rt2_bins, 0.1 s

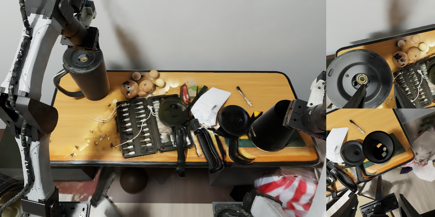R 192 -380 278, 36 -15 -92, -39 -92 0, 59. L 477 198 247, 38 -9 -92, -21 -98 2, 43. Camera -78 -37 826, 49 0 -87, 0 -100 0

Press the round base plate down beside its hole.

0 128 128 128 128 128 128 91 128 129 127 128 130 128 255
